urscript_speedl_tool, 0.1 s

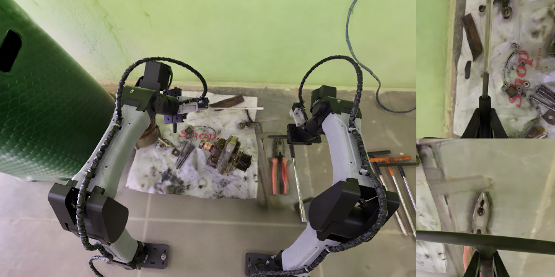R 297 668 242, -8 100 3, 100 8 1, 16. L -74 585 330, 42 83 36, 4 38 -92, 13. Camera 756, -1 93 36, 100 1 0

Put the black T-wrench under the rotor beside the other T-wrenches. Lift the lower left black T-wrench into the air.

speedl(in_tool([-0.117, 0.233, -0.014, -0.09, 0.04, -0.03]), a=5) # right
rq_move(255) # right
speedl(in_tool([0.142, -0.028, -0.036, 0.28, 0.61, 0.63]), a=5) # left
rq_move(255) # left
